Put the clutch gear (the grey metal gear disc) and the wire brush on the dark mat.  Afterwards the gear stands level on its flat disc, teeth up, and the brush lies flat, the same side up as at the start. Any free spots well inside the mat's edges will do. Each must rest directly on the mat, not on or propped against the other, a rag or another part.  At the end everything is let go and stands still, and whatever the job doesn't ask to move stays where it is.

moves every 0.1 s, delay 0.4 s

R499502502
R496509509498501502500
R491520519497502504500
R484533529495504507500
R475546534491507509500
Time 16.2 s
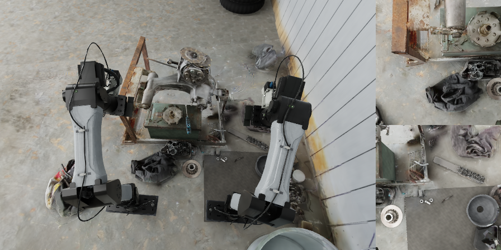C560 R565652346504588547599501490093 L438652355505588548600499491092

R467557536489509510500
R459567535488511510500
R451577529486514509500
R444585520484516508500
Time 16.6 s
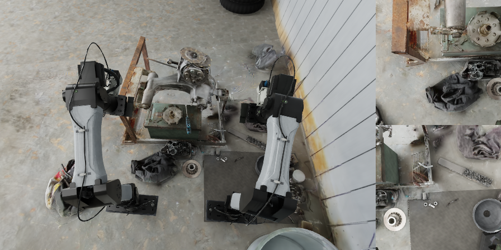C560 R561661355500590544599505490093 L438652355505588548600499491092

R440591508484517507500
R439595495484519505500
R441595481483519502500
R445593470484520499500
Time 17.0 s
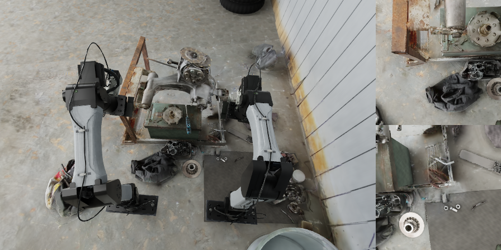C560 R545686367493594532598513483093 L438652355505588548600499491092

R453588460486520497500
R462580453488520495500
R472571449489519494500
R480562450491517493500
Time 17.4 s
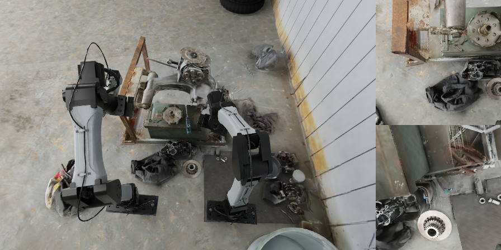C560 R523719365492598517595512471093 L438652355505588548600499491092

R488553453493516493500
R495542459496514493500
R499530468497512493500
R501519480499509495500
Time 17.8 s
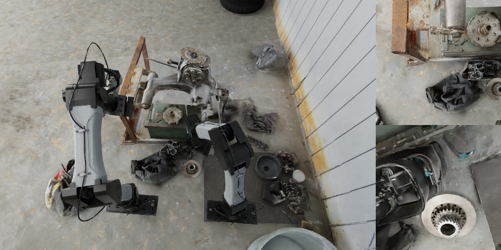C560 R510745348498600504591504458093 L438652355505588548600499491092

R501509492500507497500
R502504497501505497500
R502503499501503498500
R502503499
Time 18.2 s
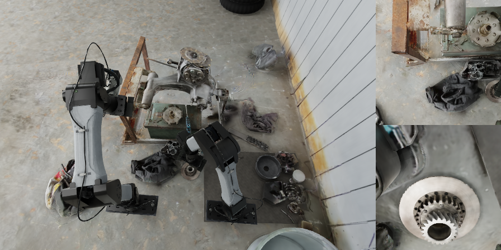C560 R508756337503600499586497450093 L438652355505588548600499491092

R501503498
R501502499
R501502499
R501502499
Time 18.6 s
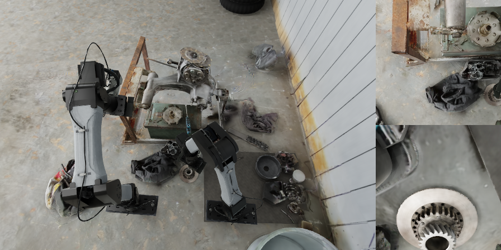C560 R508757336504600500585497447093 L438652355505588548600499491092

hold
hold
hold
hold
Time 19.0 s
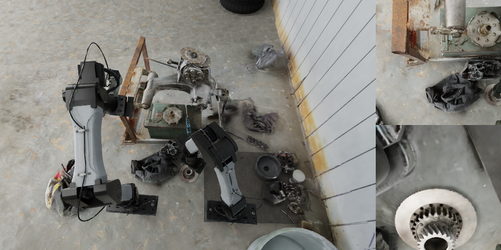C560 R508757336505600500584496446093 L438652355505588548600499491092

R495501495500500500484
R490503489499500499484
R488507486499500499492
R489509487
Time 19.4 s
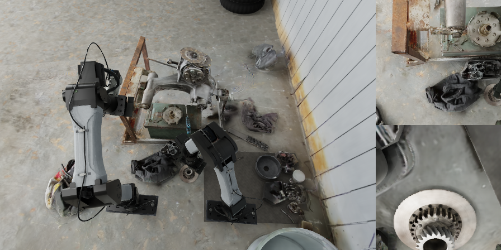C560 R508757336505600500584496446093 L438652355505588548600499491092

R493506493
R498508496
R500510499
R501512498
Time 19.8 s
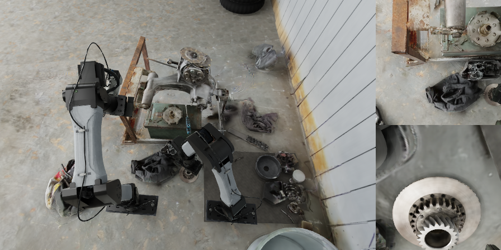C560 R505759332506600500585495448076 L438652355505588548600499491092

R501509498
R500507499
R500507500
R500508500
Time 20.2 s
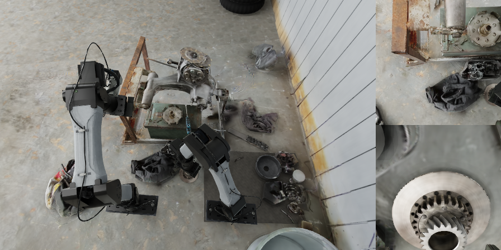C560 R504763331506600500584495447076 L438652355505588548600499491092

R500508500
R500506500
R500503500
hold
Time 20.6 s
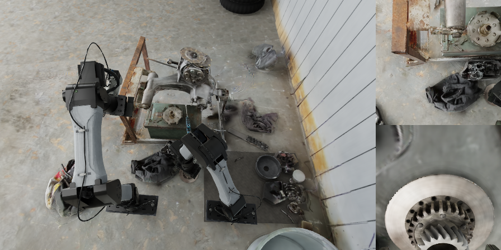C560 R504766331506600499584494446076 L438652355505588548600499491092

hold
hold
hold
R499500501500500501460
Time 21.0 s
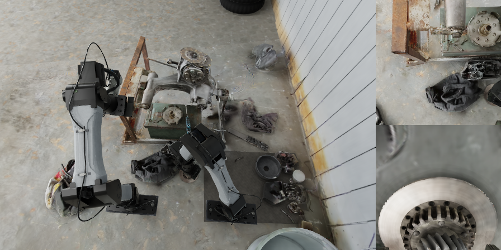C560 R504767331506600499584494446076 L438652355505588548600499491092

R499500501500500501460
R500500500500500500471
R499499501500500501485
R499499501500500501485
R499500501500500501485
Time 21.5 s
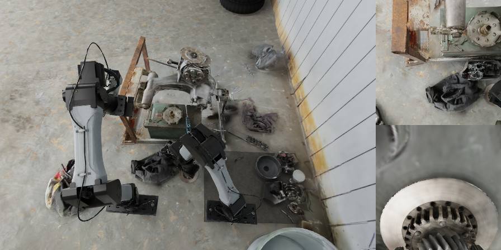C560 R504767331506600499584494446041 L438652355505588548600499491092

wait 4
R499488500
R499477500
R509468500
R517460502502500503490
R524466505504499504490
R532475506504499504490
